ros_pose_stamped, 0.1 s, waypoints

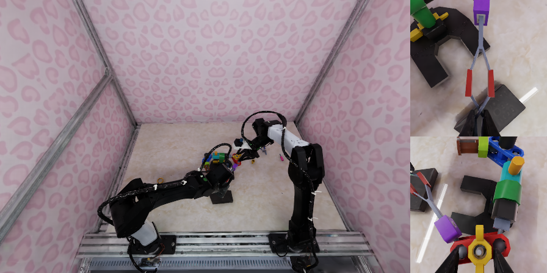R 376 -109 119, -15 66 -74, 98 19 -2, 36. L 231 -3 96, 43 -33 -84, -60 -80 1, 10. Camera -133 67 872, 66 0 -75, -1 -100 -1
right_pose: {position: {x: 0.3757, y: -0.1095, z: 0.1192}, orientation: {x: -0.597, y: -0.716, z: -0.221, w: 0.286}}
right_gripper: {position: 0.0363}
left_pose: {position: {x: 0.2312, y: -0.0028, z: 0.0957}, orientation: {x: 0.910, y: -0.305, z: 0.266, w: 0.092}}
left_gripper: {position: 0.0104}

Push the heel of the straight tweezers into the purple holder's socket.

right_pose: {position: {x: 0.3792, y: -0.1042, z: 0.1240}, orientation: {x: -0.596, y: -0.718, z: -0.233, w: 0.272}}
right_gripper: {position: 0.0352}
left_pose: {position: {x: 0.2314, y: -0.0034, z: 0.0964}, orientation: {x: 0.910, y: -0.304, z: 0.267, w: 0.094}}
left_gripper: {position: 0.0000}
